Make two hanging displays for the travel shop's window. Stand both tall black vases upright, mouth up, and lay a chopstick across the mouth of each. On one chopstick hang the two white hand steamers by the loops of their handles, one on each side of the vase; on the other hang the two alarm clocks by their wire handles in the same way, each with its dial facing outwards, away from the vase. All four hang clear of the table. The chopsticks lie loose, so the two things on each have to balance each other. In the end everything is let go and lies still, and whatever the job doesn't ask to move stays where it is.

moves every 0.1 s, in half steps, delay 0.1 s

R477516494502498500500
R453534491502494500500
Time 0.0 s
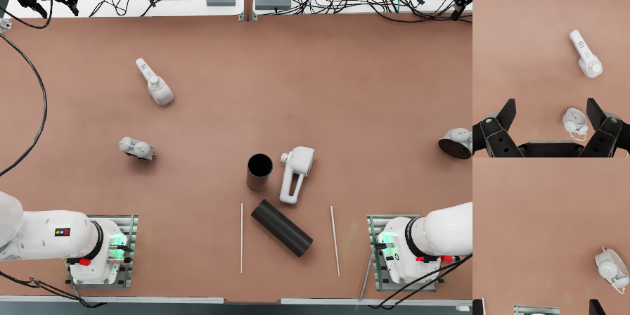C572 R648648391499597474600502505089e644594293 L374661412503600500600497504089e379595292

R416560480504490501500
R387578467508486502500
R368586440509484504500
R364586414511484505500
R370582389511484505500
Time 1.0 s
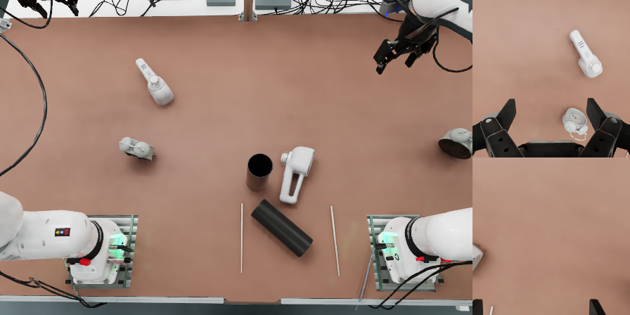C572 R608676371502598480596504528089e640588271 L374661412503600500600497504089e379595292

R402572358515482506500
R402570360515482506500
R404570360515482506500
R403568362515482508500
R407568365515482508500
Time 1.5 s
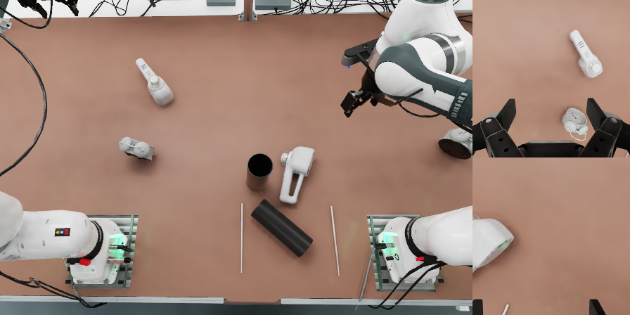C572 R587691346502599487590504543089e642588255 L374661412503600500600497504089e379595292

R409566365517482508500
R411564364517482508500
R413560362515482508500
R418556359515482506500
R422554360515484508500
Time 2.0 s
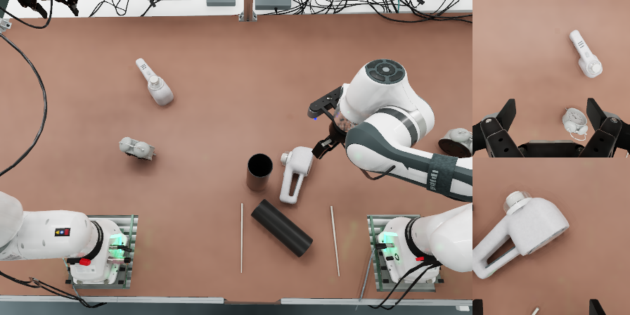C572 R568705321500600493582504557089e644589246 L374661412503600500600497504089e379595292

R425552359515484508500
R429550358513484507500
R434548355513484507500
R432548354513484507500
R432556354511484507500
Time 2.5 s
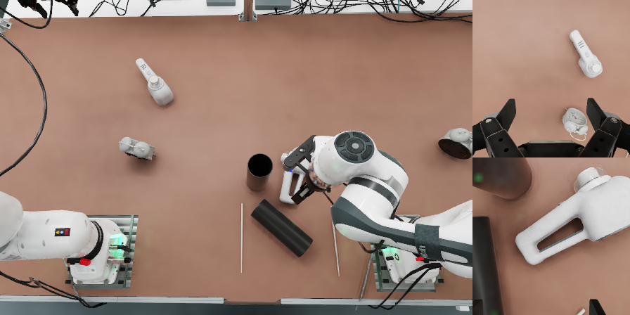C572 R552715293498600501574501568089e645590242 L374661412503600500600497504089e379595292

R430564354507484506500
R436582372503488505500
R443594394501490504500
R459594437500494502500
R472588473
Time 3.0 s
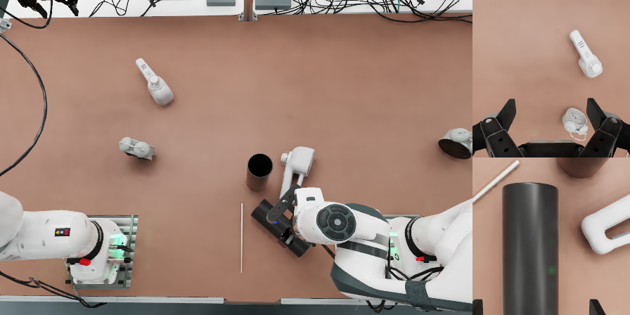C572 R542728268494599509566497575089e638590245 L374661412503600500600497504089e379595292

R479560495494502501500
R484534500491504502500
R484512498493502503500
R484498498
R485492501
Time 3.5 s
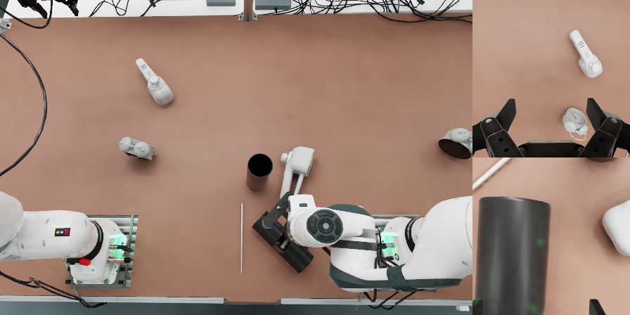C572 R540738266495600505566500575089e627590257 L374661412503600500600497504089e379595292

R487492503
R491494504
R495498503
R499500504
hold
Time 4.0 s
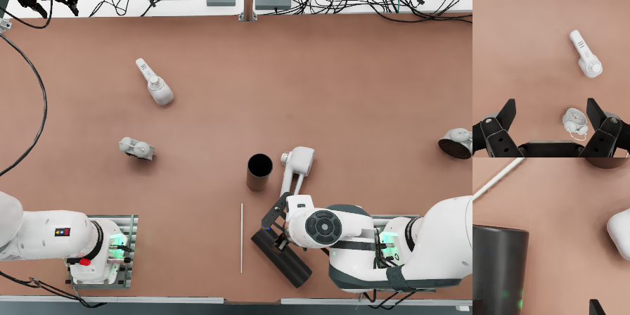C572 R539737266494600505565500576089e627590257 L374661412503600500600497504089e379595292

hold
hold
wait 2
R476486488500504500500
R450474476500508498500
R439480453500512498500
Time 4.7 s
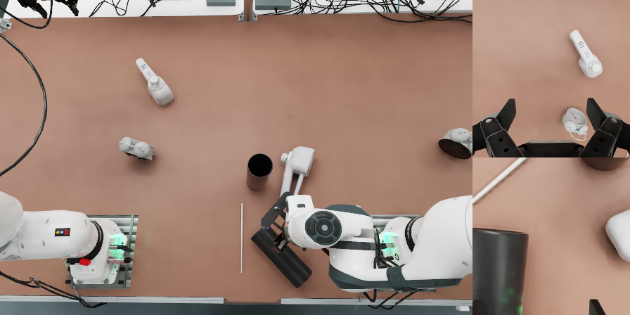C572 R537736266493600507566500575089e626590257 L374661412503600500600497504089e379595292

R440492430497514495500
R489520409493514494500
R535542397489514493500
R553532406491510494500
R552510418495504495500
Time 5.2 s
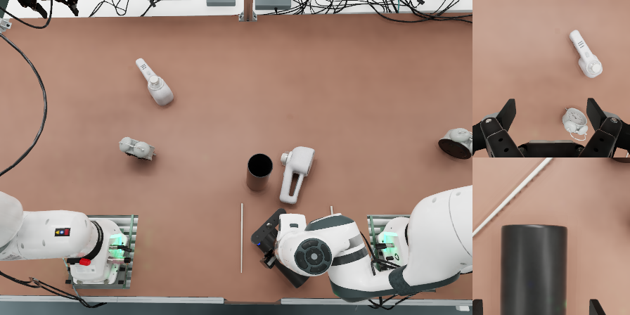C572 R532736253493599508572499569089e622591263 L374661412503600500600497504089e379595292

R537498447
R524492477
R516492504506498501500
R514496511506498501500
R512498509
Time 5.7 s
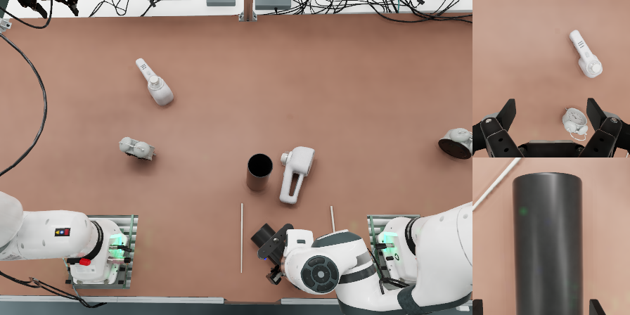C572 R536737244495600506574500567089e623590259 L374661412503600500600497504089e379595292

R513500507
R511498505
R507498506
R503498505
R499498504
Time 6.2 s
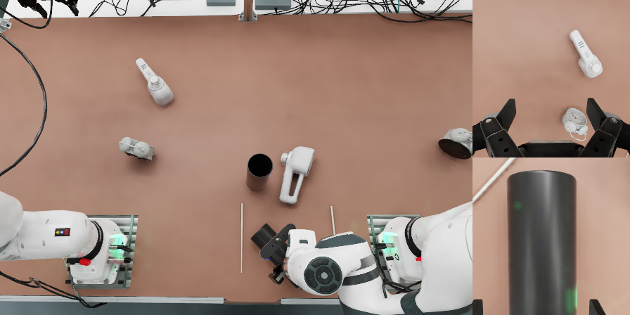C572 R538737244495600507573499568089e625590256 L374661412503600500600497504089e379595292

hold
hold
R499502498
R499502496
R499504494
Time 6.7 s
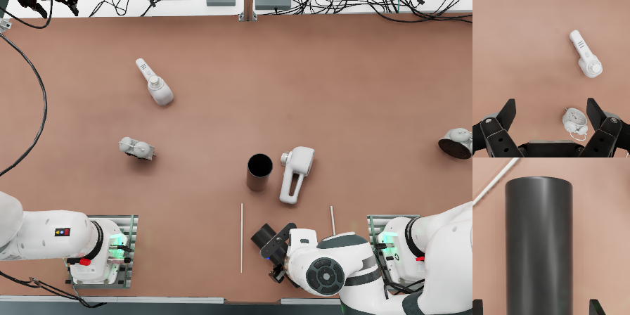C572 R538736245494599508573499568089e626590255 L374661412503600500600497504089e379595292

R499504494
R499504494
R499504494
R499504494
R499502494
R499502494
R499502496
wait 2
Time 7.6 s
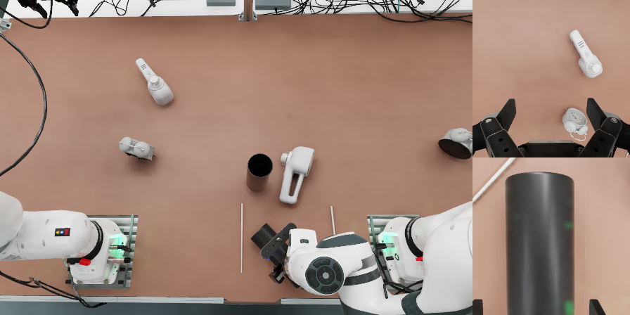C572 R538737245495600507573499568089e625590256 L374661412503600500600497504089e379595292

R498498501
R497498503
R497498503
R495516505502498500500
R494536507502496499500
R494550501
R495558488488504497500
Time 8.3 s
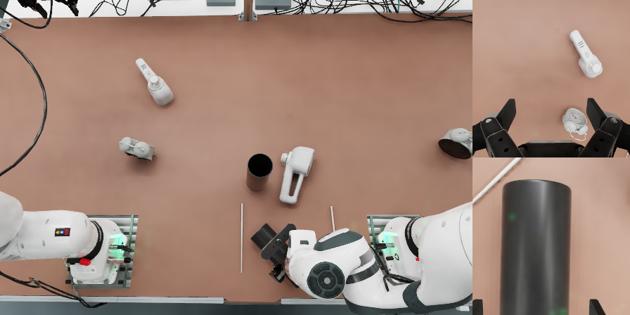C572 R538739247493599513571496570089e623591260 L374661412503600500600497504089e379595292

R495560486486504497500
R495554485489504495500
R495538485495504497500
R493528486
R492520492
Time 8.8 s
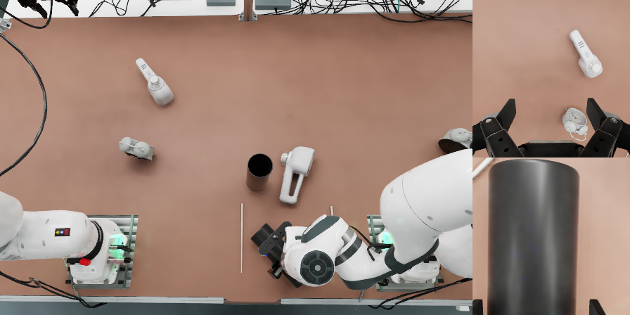C572 R538749247495600506572499570089e611596277 L374661412503600500600497504089e379595292

R493518496
R495512497
R495514497
R495516497
R495514497
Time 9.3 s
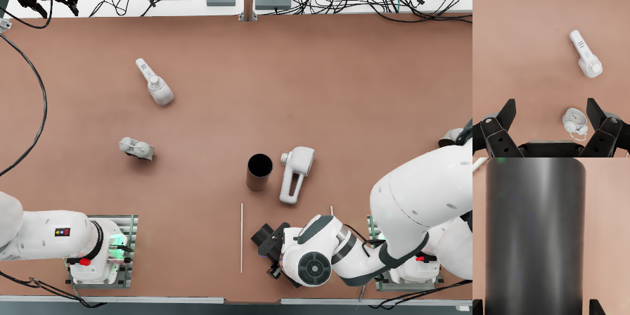C572 R537752246495600507572499570089e607598280 L374661412503600500600497504089e379595292

R495514495
R495512495
R495508495
R495506495
R495504495
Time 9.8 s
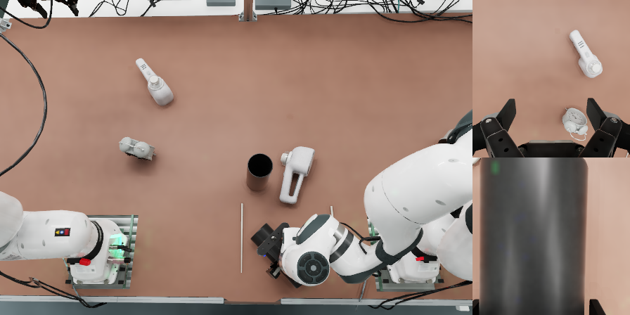C572 R537754246496600507572498570089e605600281 L374661412503600500600497504089e379595292

R495502497
R495500497
R495500497
R497500497
hold
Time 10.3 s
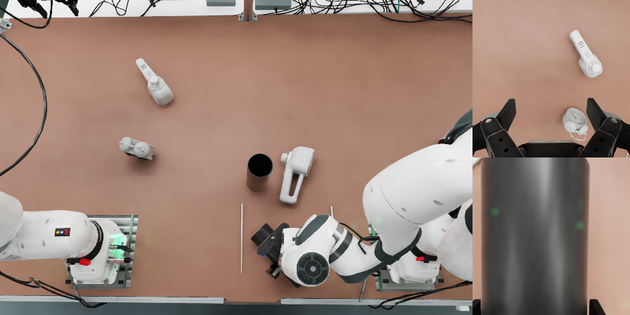C572 R537754246495600507572499569089e605600281 L374661412503600500600497504089e379595292

hold
hold
hold
hold
R500500500500500500460
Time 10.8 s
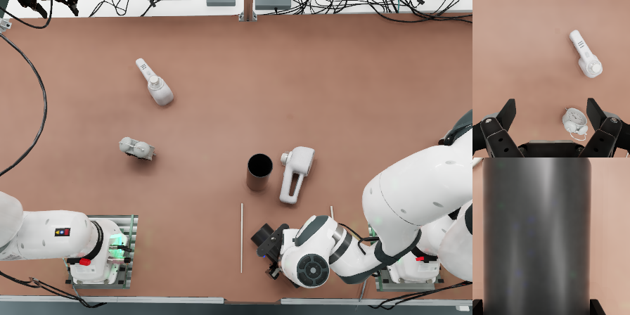C572 R537754246495600507573499569089e605600280 L374661412503600500600497504089e379595292

R500500500500500500460
R500500500500500500460
R500500500500500500460
R500500500500500500460
R500500500500500500460
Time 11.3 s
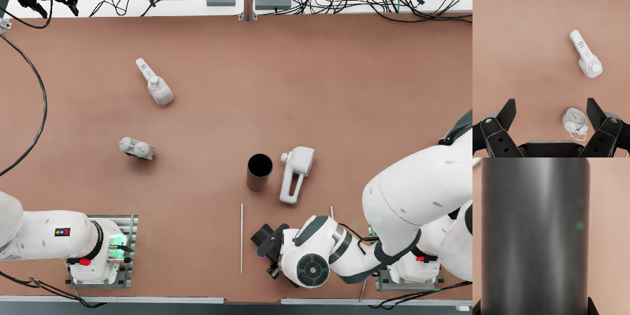C572 R537754246495600507573499569080e605600280 L374661412503600500600497504089e379595292

hold
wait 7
R500486500 L511508480500508500460
R500474500 L522514460500518500460
R500456500 L539524429500532500460
R500438502 L552528403502542500460
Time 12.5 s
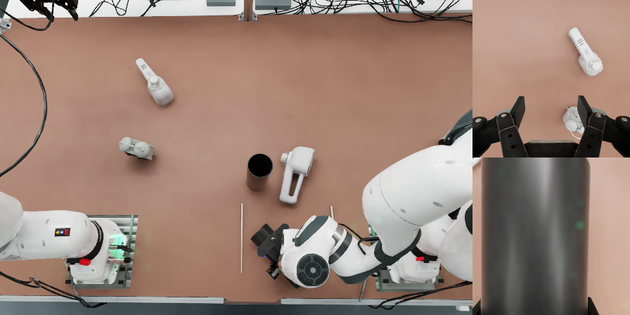C572 R536754245495600506573499568080e605599280 L375663410503600499600497500061e380595290

R501422513500502498490 L562532377504550501473
R506410528503506497490 L567534358504556501480
R509412539505506497490 L569538348504562501500
R514420546509506496490 L569540346504564501500
R518440547513504497490 L569544350506566499500
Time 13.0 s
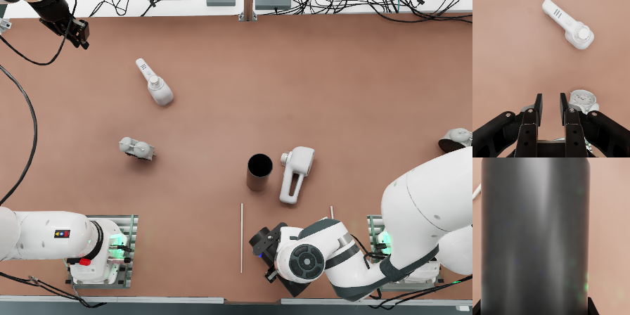C572 R534742241499600496577503564080e614595276 L388670392502600497595497468026e382590274

R520456546515504497490 L570546354506568499500
R518442547514508495490 L572548361505568497500
R513420548508512494490 L575548368505568497500
R503372548498520491490 L579548375505566497500
R490330543490528491490 L582548380505566495500
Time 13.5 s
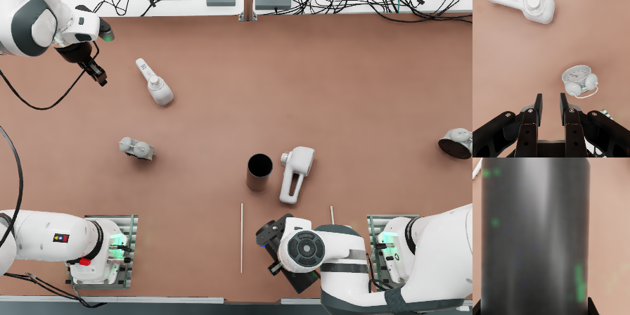C572 R539733246506600494582499557080e626590256 L401680368500600496572497431026e382589254

R483300539481532491490 L583548384505566495500
R483288535473536494490 L582548388505568495500
R491298547466538494490 L583548392504568493500
R496310561462540495490 L585550395504566493500
R500336586458542496490 L584550399504566493500
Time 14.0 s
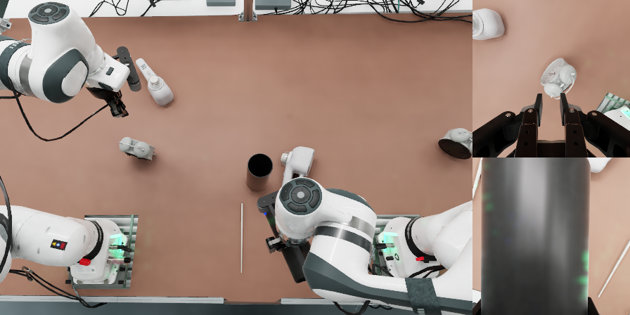C572 R539703257513597480593495536080e638590244 L417690348499600496537497407026e379591241

R499358609455544498490 L585550401503566495500
R496390631452546501490 L585550403503568495500
R491416642450548503490 L585550403503568495500
R486442647445548506490 L584550405504566493500
R479456649442546509490 L584550405504566493500
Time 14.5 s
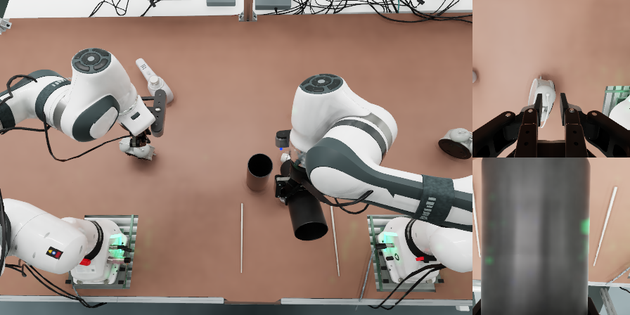C572 R542684283507590457600496506080e636589252 L433701331497600497494497400026e375592237

R476464653441546513490 L584550405501566494500
R471464656443546515490 L584550405501566494500
R470466659444546520490 L586552405501566494500
R470468661445548522490 L588556406499568496500
R470476661448548527490 L592562407497568497500
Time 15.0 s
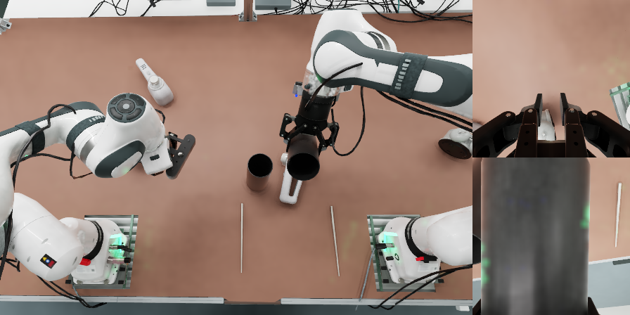C572 R544686316486575435597496475080e630591279 L449710314498600500453499412026e372592238

R470484661450548527490 L595568410497568497500
R471496658451546532490 L603572411495566497500
R469504657455546535490 L605576412494566499500
R469516655456544537490 L612578416492566500500
R469524655460544540490 L620578419492566500500
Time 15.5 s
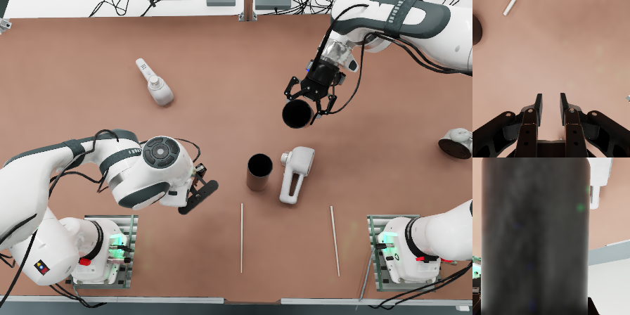C572 R544695347457554428584496446080e630602306 L465721298499600502421501439026e379590247

R469534655463544543490 L627582433494566501500
R471540656467544546490 L630586445496566501500
R473544658472542547490 L633592458496566501500
R474548660478542548490 L636596464495564503500
R474544654483540547490 L623596474493556503500
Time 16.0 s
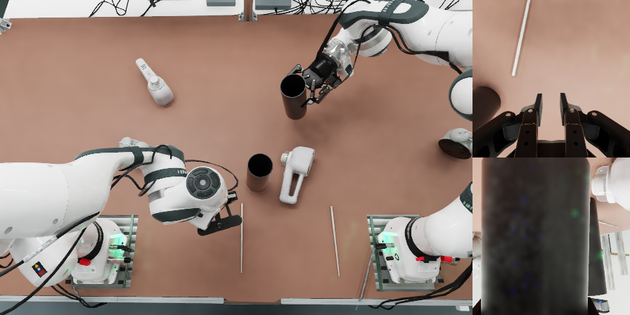C572 R544714373431531435567493426080e632623328 L486734286500600502403500476026e399591262

R476540646487538546490 L610594477494548501500
R478526612492528541490 L579584486496534501500
R478512583498520534490 L551574494498522500500
R478478557501514529490 L529546501500514500500
R477464544505510522490 L516524504502508499500
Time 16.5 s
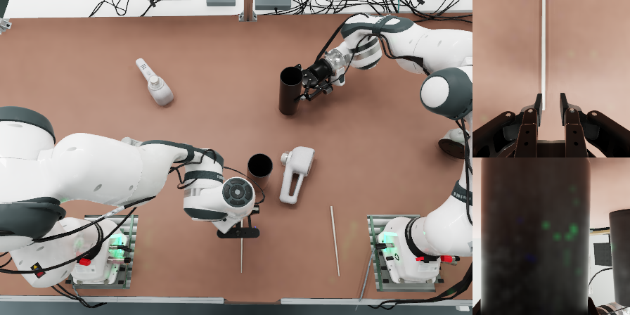C572 R544731390418514445554493416080e635645340 L501750282499600499400499500026e418600278

R476464540508510518490 L511506505502506499500
R477464536506510516490 L509498506
R478464532506510516490 L507496506
R479464530506510516490 L505498505
R482464524505508515490 L503498505
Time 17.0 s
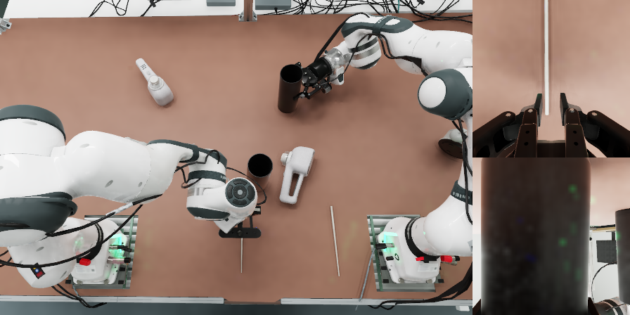C572 R543731392416513447553495415080e636648341 L502752282499600499400499501026e421602279

R489464514503504513490 L503498503
R496470507500502510490
R502478500499500506490
R507484497
R508488494
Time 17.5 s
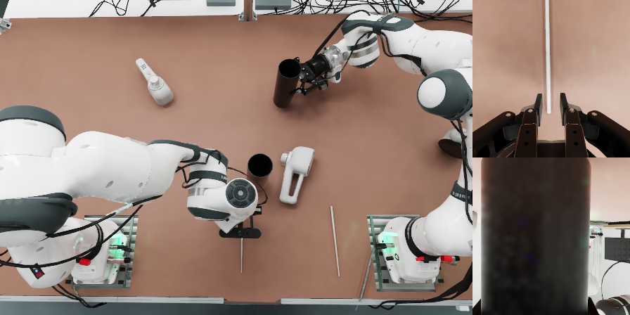C572 R540728396414510450550500413080e636648341 L503751282499600499400499503026e421602279

R508492494
R504496493
R501498494
R499500494
R499500496
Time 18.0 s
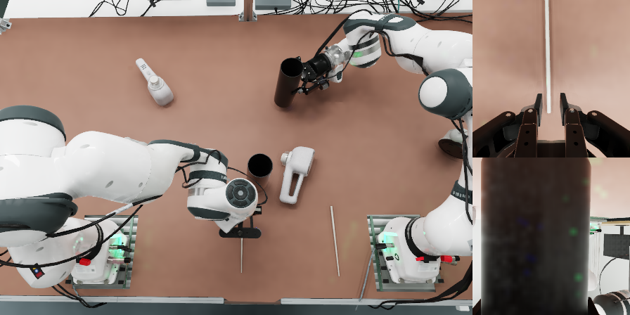C572 R541726395414508450551500414080e636648341 L503751282499600500400499503026e421602279

R499500496
R499502496
R501502496
R501514496 L500512502
R501526496 L501524502
R500526498 L501524502
R500528500 L502532499
R501526502 L505536497
R501524504 L505536495
R501522506 L507532496
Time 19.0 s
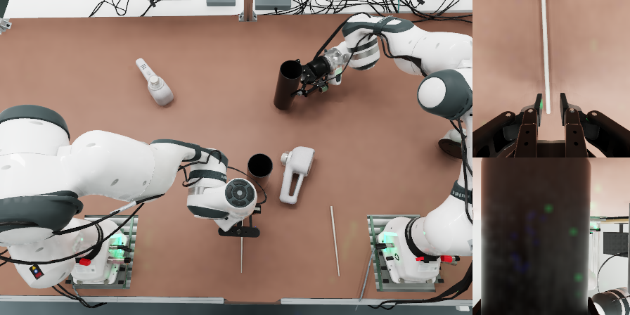C572 R541729394414507449551498414080e636649341 L502754283500600500400500505026e422603280

R501524506 L507530496500494500500
R500526508 L509530496500494500500
R500524508 L508524494500494500500
R500522510 L508524494498494500500
R500520510 L508522494498494500500
